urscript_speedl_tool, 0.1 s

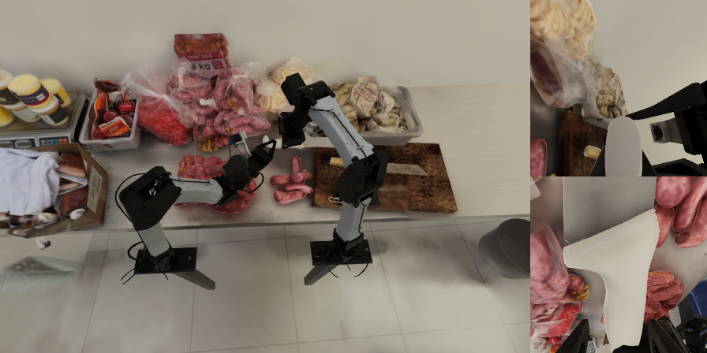R 58 686 531, -31 94 12, 16 18 -97, 51. L 20 695 520, 60 -2 80, 31 -91 -26, 20. Camera 915, -1 87 49, 100 1 0

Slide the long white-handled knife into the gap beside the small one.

speedl(in_tool([0.009, -0.004, -0.058, 0.04, -0.01, -0.01]), a=5) # right
rq_move(114) # right
speedl(in_tool([0.000, 0.000, 0.000, 0.00, 0.00, 0.00]), a=5) # left
rq_move(255) # left
